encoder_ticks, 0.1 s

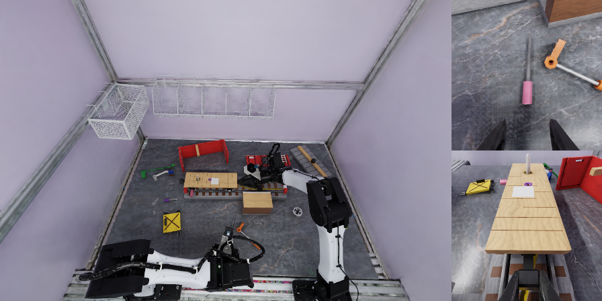R joints 17 127 83 -14 -63 -55, 414 -24 74, -2 92 -38, 100 2 0, 20. L joints -85 88 41 -28 -41 -67, 134 43 51, 66 -13 -74, -21 -98 -1, 42. Camera -51 50 859, 64 1 -77, 3 -100 1
2238,3494,2990,1892,1327,1422,20,1082,3048,2511,1729,1582,1284,42

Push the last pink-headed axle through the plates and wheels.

2238,3494,2990,1892,1327,1422,0,1087,3046,2508,1742,1586,1293,43
